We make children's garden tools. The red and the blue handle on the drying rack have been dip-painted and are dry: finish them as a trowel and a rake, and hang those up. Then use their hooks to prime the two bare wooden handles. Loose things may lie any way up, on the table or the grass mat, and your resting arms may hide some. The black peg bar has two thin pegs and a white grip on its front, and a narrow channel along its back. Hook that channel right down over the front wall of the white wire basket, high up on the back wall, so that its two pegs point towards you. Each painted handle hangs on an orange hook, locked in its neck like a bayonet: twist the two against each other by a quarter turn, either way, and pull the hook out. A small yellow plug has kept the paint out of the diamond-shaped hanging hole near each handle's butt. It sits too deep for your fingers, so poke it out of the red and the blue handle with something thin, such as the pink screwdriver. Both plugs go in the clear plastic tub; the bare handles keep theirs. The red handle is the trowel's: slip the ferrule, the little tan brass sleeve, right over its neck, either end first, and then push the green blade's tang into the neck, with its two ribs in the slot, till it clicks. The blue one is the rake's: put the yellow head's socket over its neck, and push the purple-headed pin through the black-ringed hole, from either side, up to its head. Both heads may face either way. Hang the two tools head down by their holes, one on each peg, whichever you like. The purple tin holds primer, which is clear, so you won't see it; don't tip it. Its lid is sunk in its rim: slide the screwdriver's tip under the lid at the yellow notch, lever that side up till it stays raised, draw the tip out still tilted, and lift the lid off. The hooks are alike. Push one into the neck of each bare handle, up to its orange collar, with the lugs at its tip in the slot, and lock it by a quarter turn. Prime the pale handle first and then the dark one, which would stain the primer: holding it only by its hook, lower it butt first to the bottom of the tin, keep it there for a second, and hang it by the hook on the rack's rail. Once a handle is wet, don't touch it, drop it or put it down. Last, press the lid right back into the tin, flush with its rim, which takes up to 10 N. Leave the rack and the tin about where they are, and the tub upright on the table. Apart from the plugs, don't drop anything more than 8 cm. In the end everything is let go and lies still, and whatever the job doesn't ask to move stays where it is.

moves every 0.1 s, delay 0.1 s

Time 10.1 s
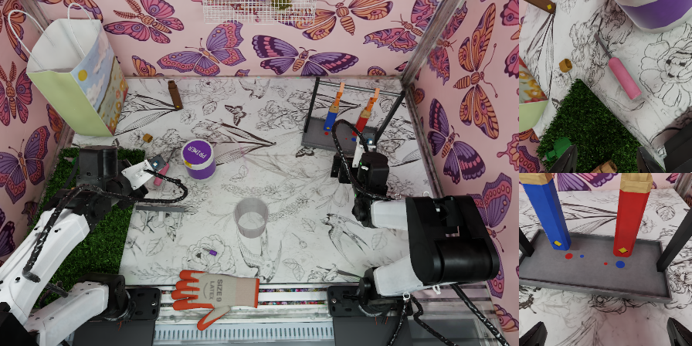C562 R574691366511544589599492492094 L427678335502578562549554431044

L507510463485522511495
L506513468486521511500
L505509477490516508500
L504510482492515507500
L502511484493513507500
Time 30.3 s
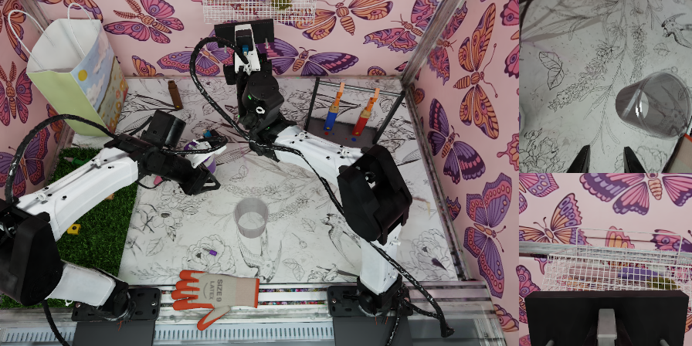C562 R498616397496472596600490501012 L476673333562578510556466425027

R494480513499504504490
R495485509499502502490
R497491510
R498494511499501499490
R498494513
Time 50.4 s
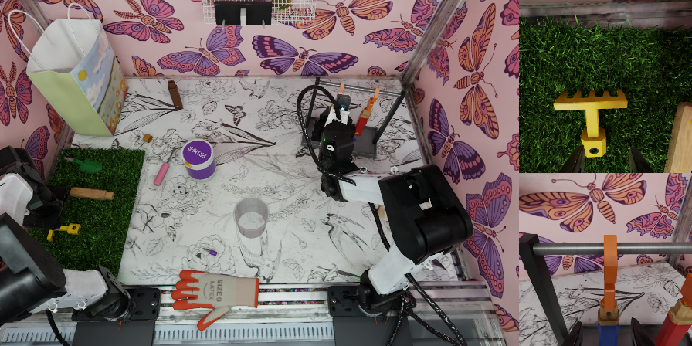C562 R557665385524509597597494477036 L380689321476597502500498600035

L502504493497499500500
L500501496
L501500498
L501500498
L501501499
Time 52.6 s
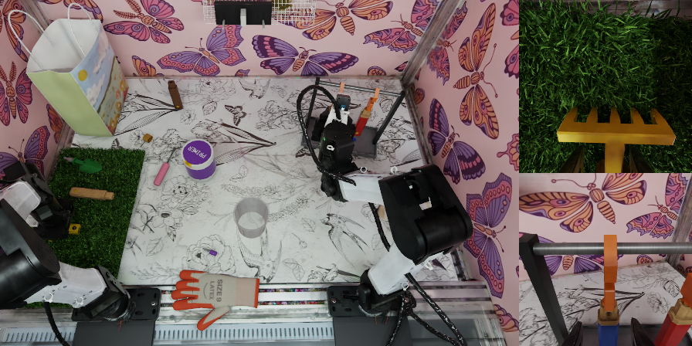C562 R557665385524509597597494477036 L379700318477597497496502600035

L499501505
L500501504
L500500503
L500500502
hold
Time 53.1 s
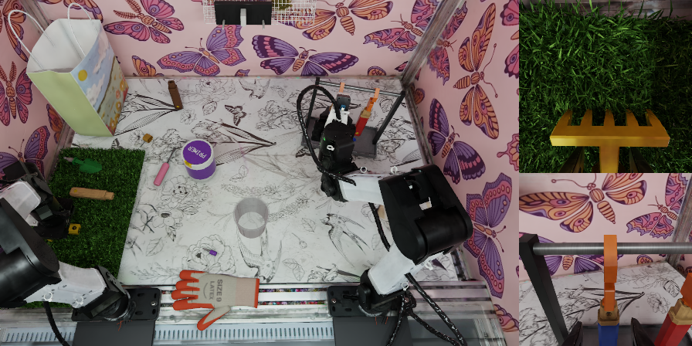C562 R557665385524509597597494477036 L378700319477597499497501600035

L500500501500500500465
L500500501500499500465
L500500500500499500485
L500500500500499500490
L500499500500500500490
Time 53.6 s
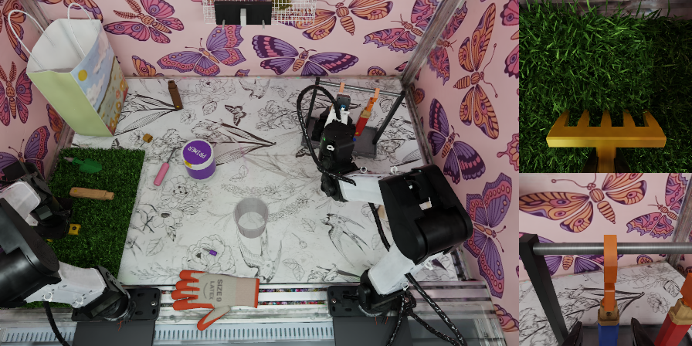C562 R557665385524509597597494477036 L378700319477597499498500600011

L500499500500500500490
L503496497498500499490
L506492494496500498490
L506481496497500498490
L505470498
L513466509501503501490
L522467518502507503490
L534474519501511502490
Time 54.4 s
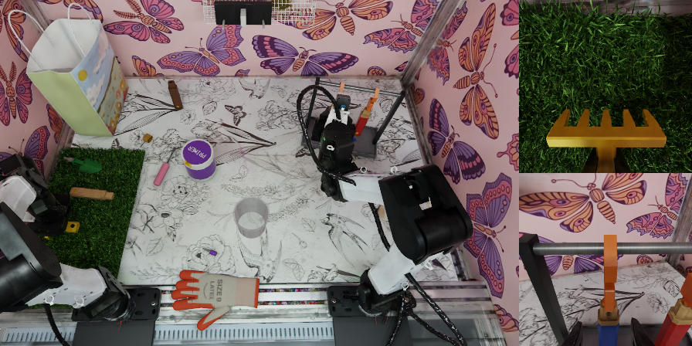C562 R557665385524509597597494477036 L382693321478598499502502600011

L537478518500512502490
L530481513501509502490
L530481513501509503490
L531481512502509503490
L529482511502508503490
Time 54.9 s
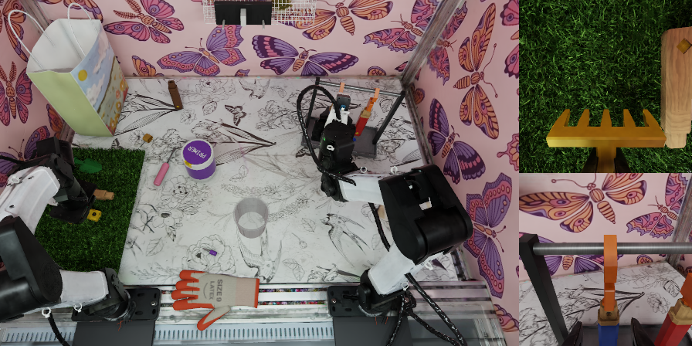C562 R557665385524509597597494477036 L399689327479598502521502598011

L531484510502509503490
L532487510501509503490
L529489509501509503490
L531492508500509503490
L532495507499510503490
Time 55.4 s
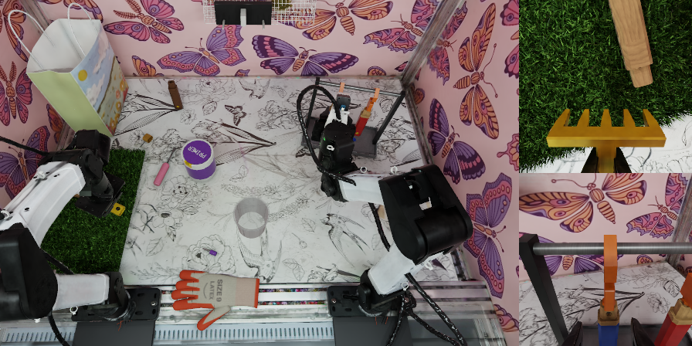C562 R557665385524509597597494477036 L414687330480598506538502593011

L531497506499509503490
L533500506499510502490
L534500506499510502490
L535500507499511502490
L537501507500511502490
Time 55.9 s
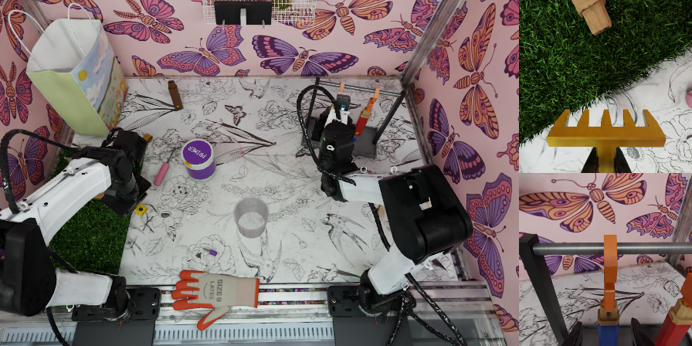C562 R557665385524509597597494477036 L428689330481598507553505585011

L538501506501511501490
L540502506502512501490
L542501507504513500490
L543500507505514499490
L540499507506513499490
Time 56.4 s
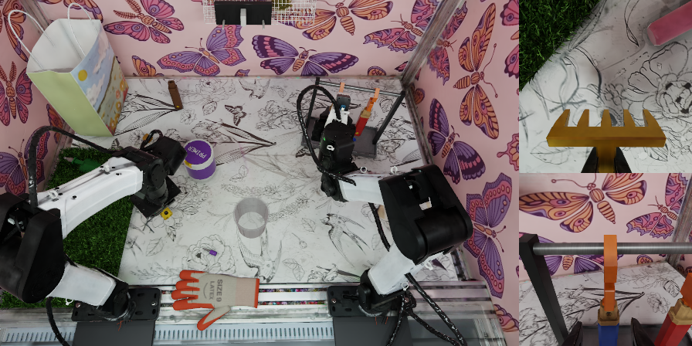C562 R557665385524509597597494477036 L447692329482598509571506570011

L541498506507513498490
L540498506508513498490
L530497506507509498490
L523502507506506498490
L518506508506504498490
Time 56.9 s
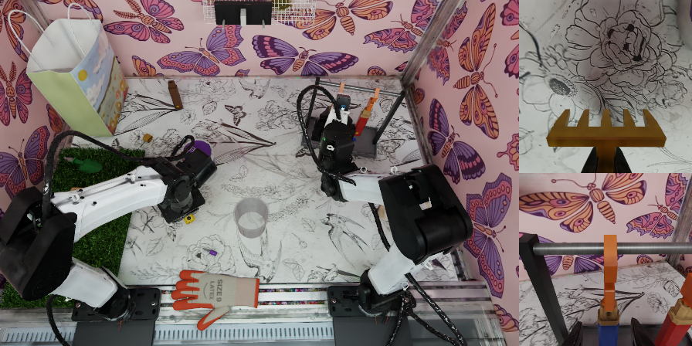C562 R557665385524509597597494477036 L460693327487598516582502557011

L515507508506503498490
L509510504504502499490
L502512501
L498513500501500502490
L498511499
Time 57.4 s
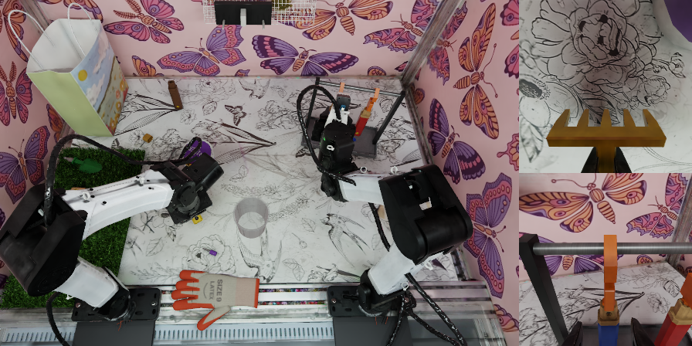C562 R557665385524509597597494477036 L464697327490598520584498554011

L499509500
L499508500
L499506501
L498506500501499502490
L497506499500499502490
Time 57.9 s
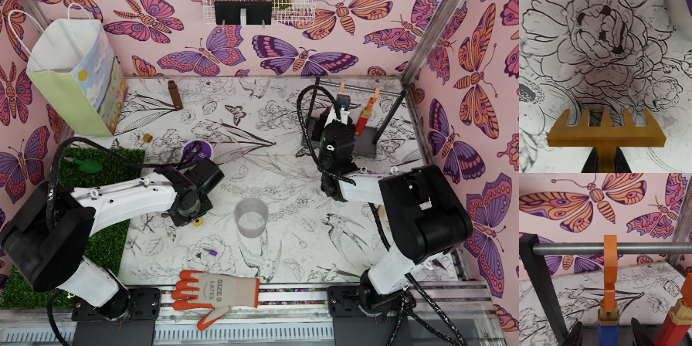C562 R557665385524509597597494477036 L464700327489598520584498554011

L497505499
L497503499
L497501499
L497501499
L497501499
L497501499
L497500500
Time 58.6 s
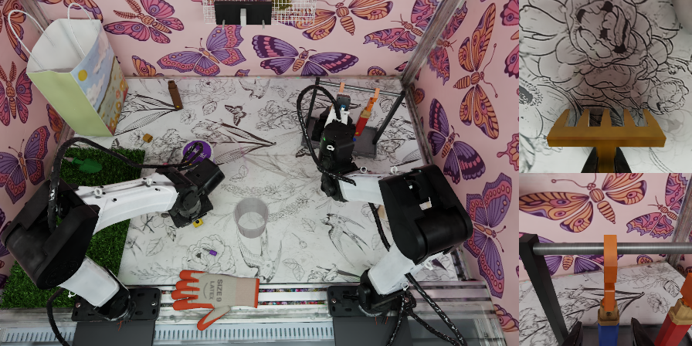C562 R557665385524509597597494477036 L464702327489598519584499554011

hold
hold
hold
L500500500500501501518
L500500500500501501518
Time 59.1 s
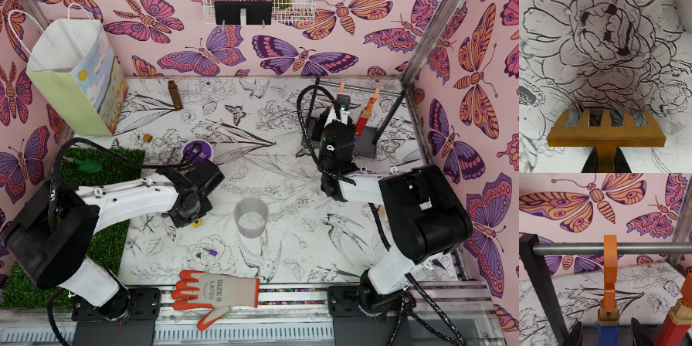C562 R557665385524509597597494477036 L463702327488597519584500555013

L500500499500501501515
hold
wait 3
R500501504500499500500
R499502509500498500500
R502501516
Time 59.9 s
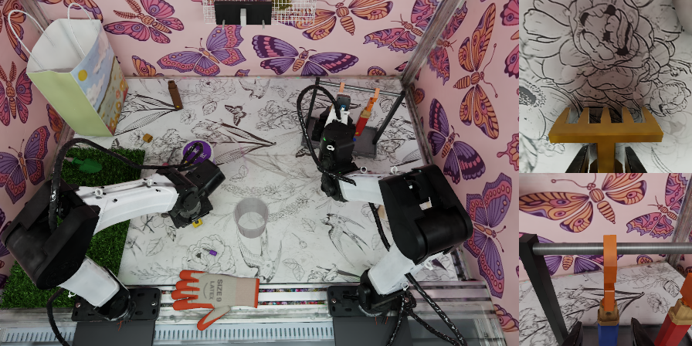C562 R558665385524509597597494477036 L463702327487597520584500554028

R503501522
R502502524500498501500
R499505517
R497507514
R497508514
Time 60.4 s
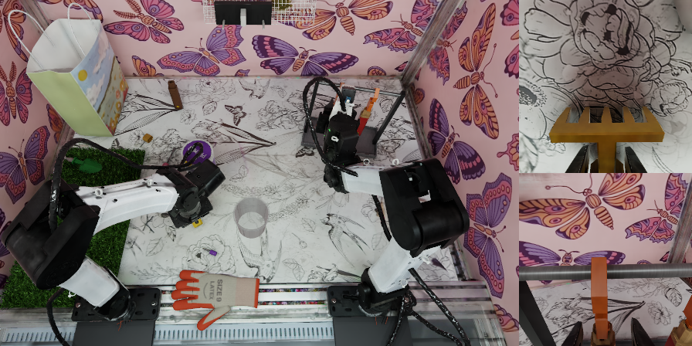C562 R560663391523508597597496477036 L463702327487597520584500554028

R498508515
R499508515
R498508511
R498508511
R499509512498500499500
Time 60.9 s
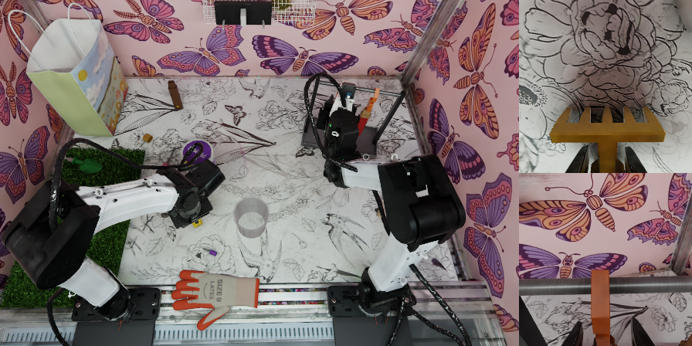C562 R560663394523507597597496477036 L463702327487597519584500554028

R500509512
R499509510
R499509507
R498508506
R498508506
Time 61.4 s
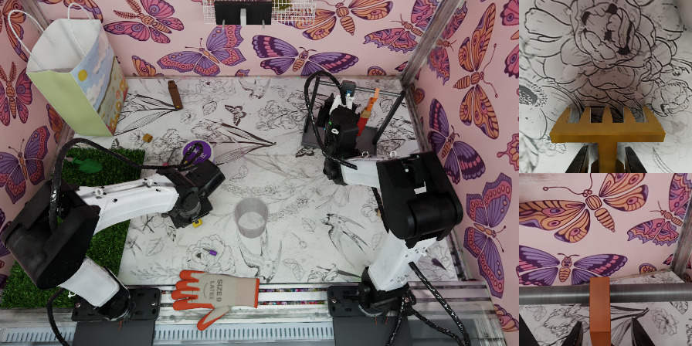C562 R561664396524507597597497477036 L463702327487597519584500554028

R498508506
R499507504
R499505502
R499502501
hold
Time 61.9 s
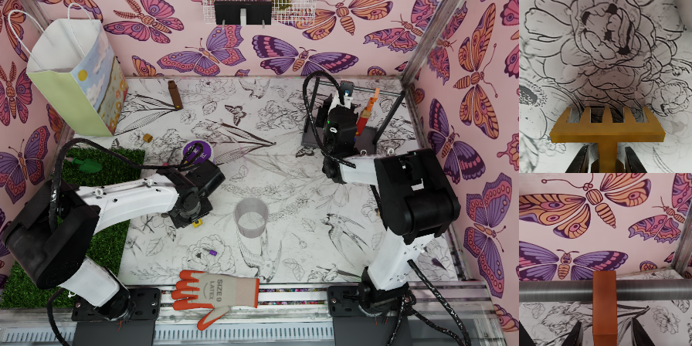C562 R560666397523509597597495477036 L463702327487597519584500554028

hold
R500500500500500500464
R500500500500500500464
R500500500500500500484
R500500500500500500492
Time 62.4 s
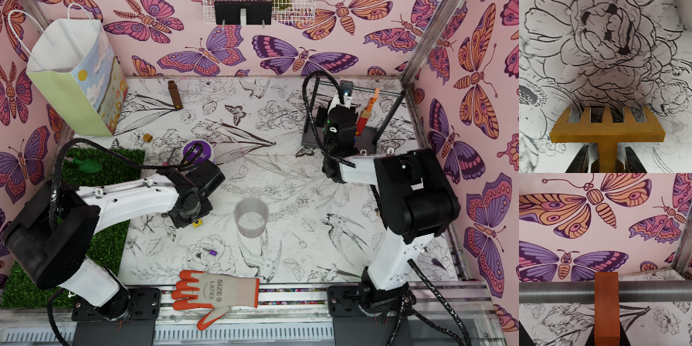C562 R560666397523509597597495477009 L463702327487597519584500554028

R500500500500500500492
R500500500500500500492
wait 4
R500498499499500500492
R500497499498500500492
R499491498
R499485497
R498482496499500500491
R498479495501500501491
R499479496503500501491
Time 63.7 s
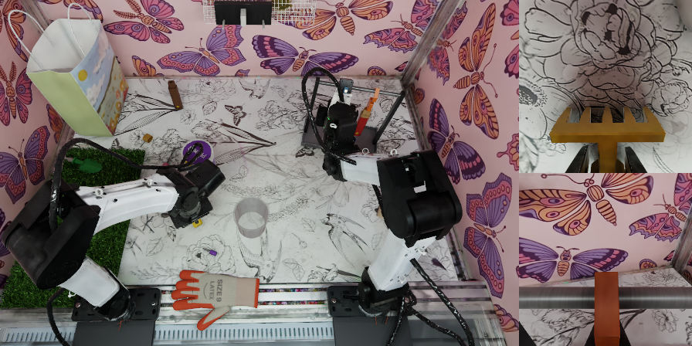C562 R560665397523513596597493477010 L463702327487597519584500554028

R500479496504500502491
R500480497505500502491
R500480498505500502491
R500480498505500502491
R500480498505500502491
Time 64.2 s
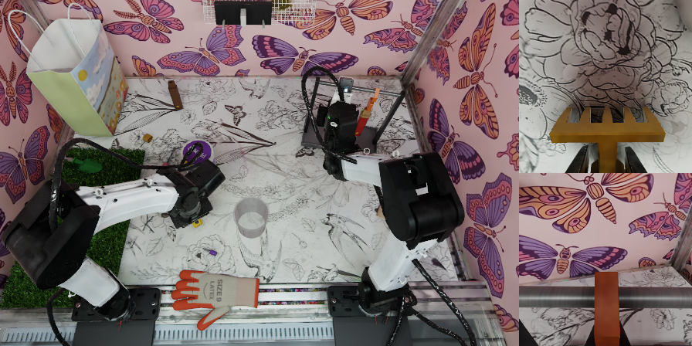C562 R560665397523514596597493478010 L463702327487597519584500554028

R499482498505500502491
R499488499504500501491
R499495500
R499498500
hold
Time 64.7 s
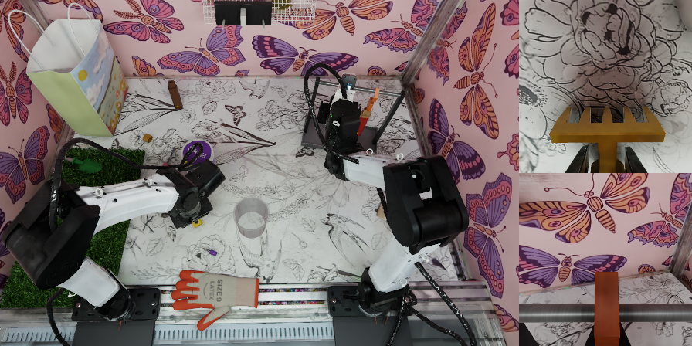C562 R561660396523510597597494477010 L463702327487597519584500554028

hold
hold
hold
R499502500
R500503500
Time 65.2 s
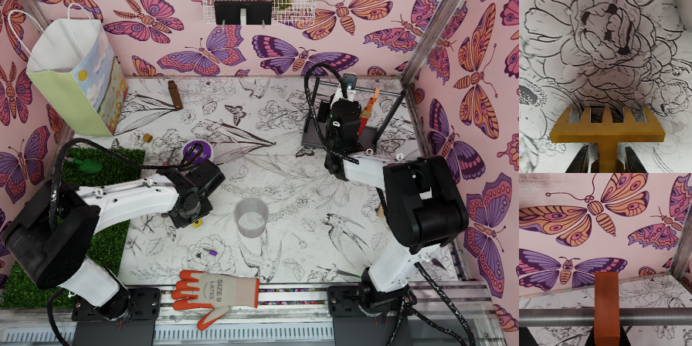C562 R560659396523509597597495477010 L463702327487597519584500554028

R500503500
R500503500
R500503500
R495502499 L498495497499499501500
R491502498499498500491 L495490493497499502500
R483501496499496500491 L499480497499500501500
R480502495499496500491 L505470504503501498500
R477502494499495500491 L511467512509505495500
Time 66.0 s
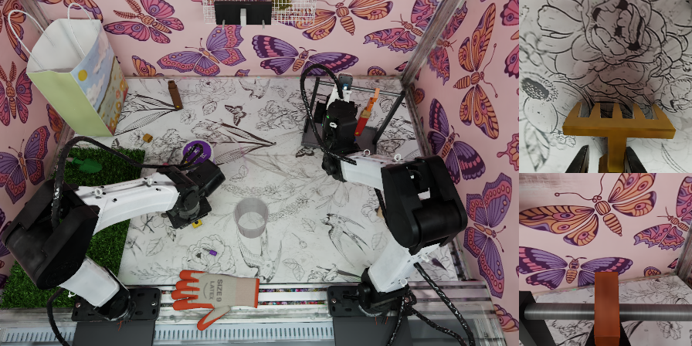C562 R556659396519509598598495481010 L463699326485597517584504554028

R476502493499495500491 L514469516512508494500
R477502493499495500491 L516473519515511494500
R478502492499495500491 L519475523518513494500
R484502489499497500491 L522473527521515492506
R490502485 L522472528523516492506
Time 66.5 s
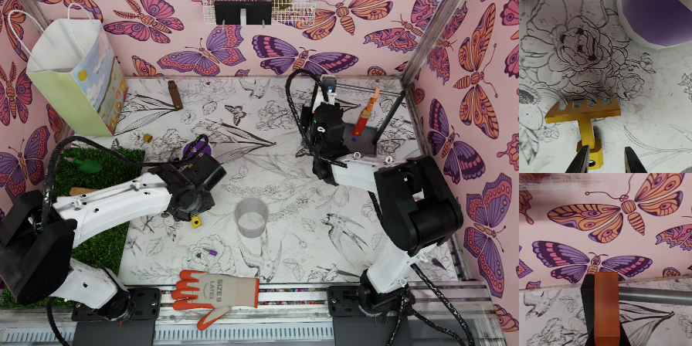C562 R545659394511509599599495490010 L468690330495594533590490541030

R492501479498498499491 L521472527524516493505
R492499474497497499491 L522471526525517493500
R487495469496494499491 L522468525525516493500
R482496465494491498491 L522465524526516493500
R486502472494492498491 L518470519521512494500
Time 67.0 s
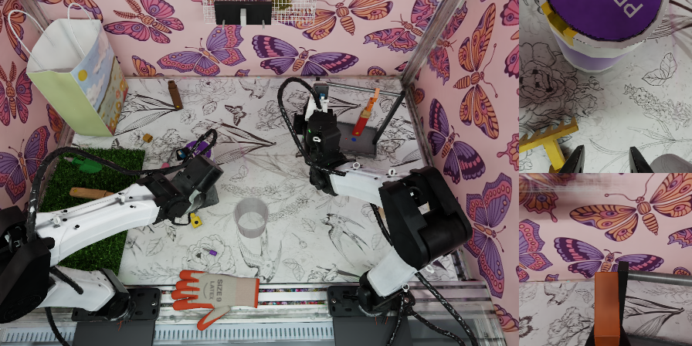C562 R538656385503509600600495497010 L473684334510584553596477518035

R484504472494491497491 L516472516519511494500
R482506470493489497491 L515473513518510494500
R477503464493487497491 L515472511519510494500
R475498461494485497491 L517471508520511493506
R475498461495485497491 L517470507520511493506
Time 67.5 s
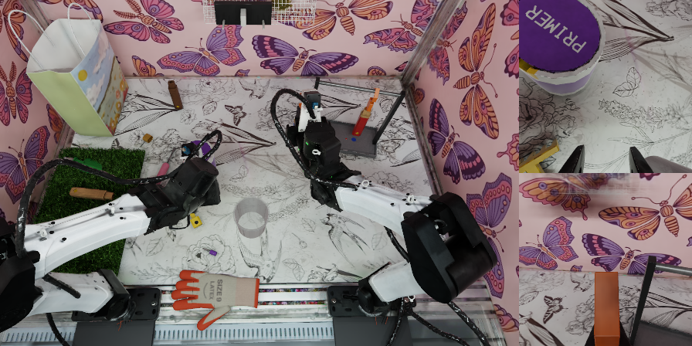C562 R531651375491511599599494510010 L476679335519575563596473503036

R476502461494484496491 L517470506520512493500
R484510473494489496491 L514473507517508493500
R485510473494488496491 L515473504517509493500
R484509470495487496491 L517473501517510493500
R479505462495485496491 L518472498518511492500
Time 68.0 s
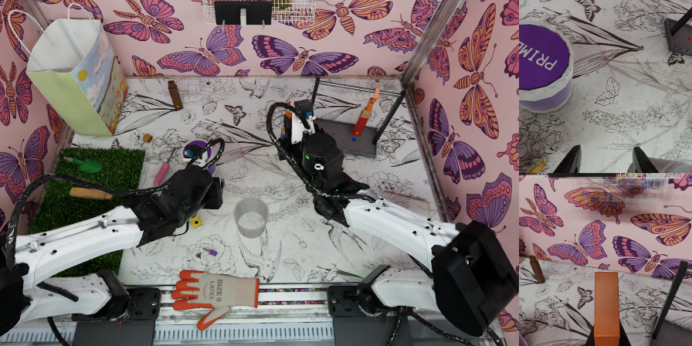C562 R522646362472512595596494528010 L480676333531563571595472485040

R484504471496488496491 L515474501515508492500
R485505471496488496491 L515472500516509492500
R485508469495487496491 L516471498518510491500
R481507462495485496491 L517470495519512491500
R480505459496483497491 L519466492521513490506
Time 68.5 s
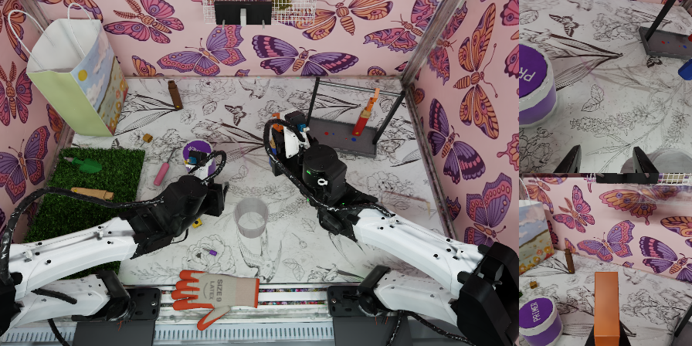C562 R514642350456511589589495545010 L482674330540553575592473470040

R481507458496483497491 L522462491523515489506
R486512468495487496491 L520464492521513489500
R489513473495489496491 L520461491522514489500
R491513476495490496491 L521457488524515488500
R493512480495492497491 L523455485526516488500
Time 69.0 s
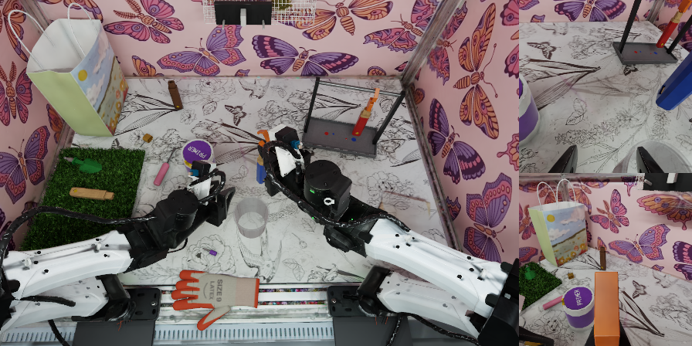C562 R507639338441511580580496560010 L486671326553537577585477452046

R495512483496494497491 L522455484526516488500
R498513489496496497491 L519456487523514488500
R500514493496497497491 L517460489520512489500
R501514496496498497491 L516465490518510490500
R501513497497499497491 L515471490515510492500
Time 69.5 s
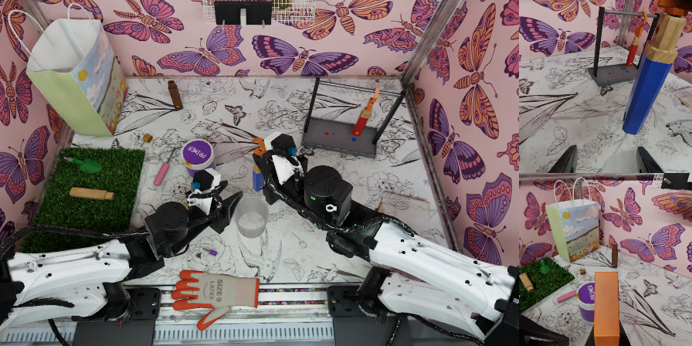C562 R505639334437512576577496564010 L490665322565518574576484437046

R502513498497499497491 L512474490513509493500
R502513498497500498491 L510475491512508493500
R501511498497500498491 L511477490512508493500
R501506499 L509482491509507494500
L508482492509506494500
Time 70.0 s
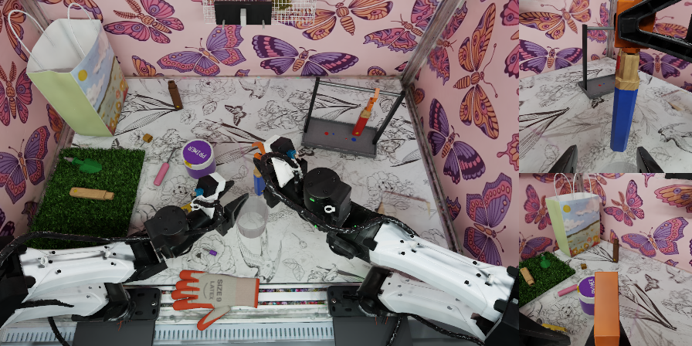C562 R506642333437516576576496565010 L493664320570512571572490431046

L507481492508506493500
L506483493507505493500
L504484494506505494500
L503483494505504494500
L503484495505504494500
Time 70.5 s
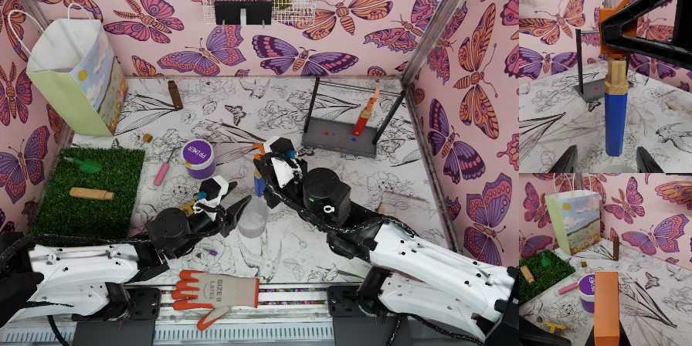C562 R506642333437516576576497565010 L494663319571509570570492429046

L502484495504504494500
L502484495504504493500
L502485496504503494500
L501487497503502495500
L500490499502501496500
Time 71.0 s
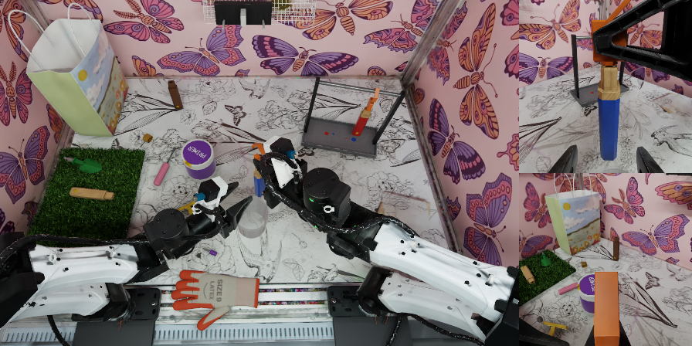C562 R506642333437516576576497565010 L495661318574505568568491427046

L499494499
L499498500
hold
hold
hold
